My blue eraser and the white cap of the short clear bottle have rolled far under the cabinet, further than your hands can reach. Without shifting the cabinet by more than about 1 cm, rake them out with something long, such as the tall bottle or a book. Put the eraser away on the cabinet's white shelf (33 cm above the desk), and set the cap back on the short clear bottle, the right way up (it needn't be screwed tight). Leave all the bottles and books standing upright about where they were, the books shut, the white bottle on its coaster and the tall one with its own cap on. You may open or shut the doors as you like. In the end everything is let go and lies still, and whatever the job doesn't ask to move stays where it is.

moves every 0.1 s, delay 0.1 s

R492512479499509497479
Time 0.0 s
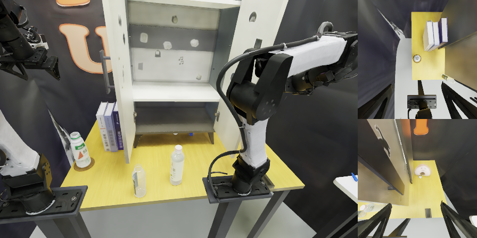C531 R595548395488556582599500514092 L387549385495589545599498515092

R484524458497518494479
R465529456496520490489
R450529466496516489500
R447532480496507494500
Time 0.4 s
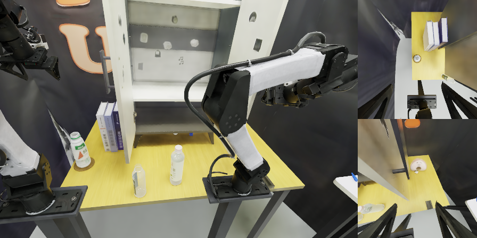C531 R584557383508558581600492496071 L387549385495589545599498515092

R451533487495502499500
R461532494494497505500
R470529496494497507500
R480527498494499508500
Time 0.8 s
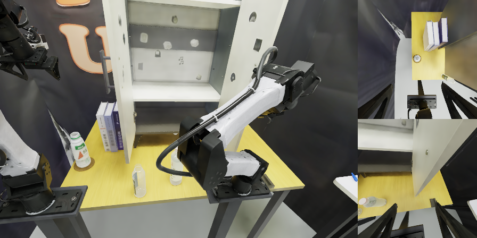C531 R568566381503560580599488506071 L387549385495589545599498515092

R483525499494499508500
R485523501495500507500
R485522503495499506500
R484522505496500505500
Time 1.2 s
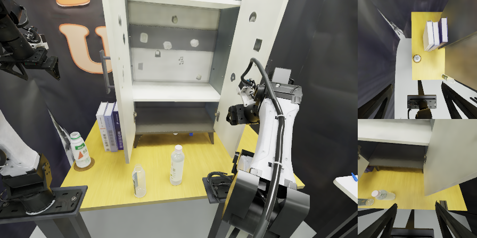C531 R559575381487564576598496520071 L387549385495589545599498515092

R484521507497500505500
R482521508497501504500
R481521509498502503500
R477522509499502502500
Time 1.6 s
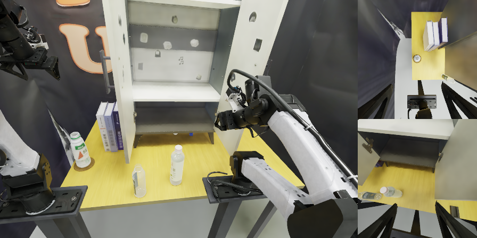C531 R546583383472566569593502536071 L387549385495589545599498515092

R477523510499504502500
R473525509500506501500
R469527507501506500500
R464529503504507500500
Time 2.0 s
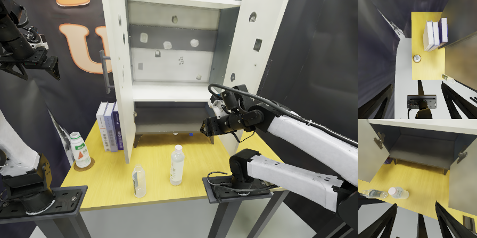C531 R534591384465567566590504543071 L387549385495589545599498515092

R463529502506509500500
R463528497509510501500
R464527494512511501500
R472521494513511502500
